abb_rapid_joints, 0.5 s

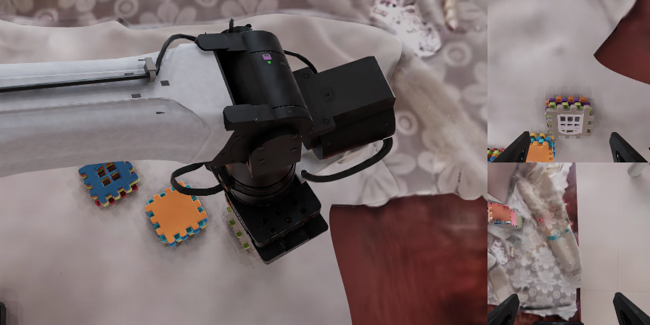R joints -12 76 98 -85 -7 -11, 270 -438 310, 45 2 -89, 1 -100 -2, 95. L joints -77 119 90 -63 -1 -11, 86 30 50, 0 5 -100, -91 -40 -2, 79. Camera -118 13 711, 36 4 -93, -11 -99 -9
T_ROB_R: MoveAbsJ [-12.2,76.4,97.7,-85.1,-6.9,-11.5], vmax, fine, tool0;
T_ROB_R: g_MoveTo 94.5;
T_ROB_L: MoveAbsJ [-77.0,118.6,89.5,-63.4,-0.6,-11.3], vmax, fine, tool0;
T_ROB_L: g_MoveTo 79.4;

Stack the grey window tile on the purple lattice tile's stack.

T_ROB_R: g_MoveTo 94.6;
T_ROB_L: MoveAbsJ [-75.7,106.0,86.5,-71.4,-0.7,-9.5], vmax, fine, tool0;
T_ROB_L: g_MoveTo 94.6;
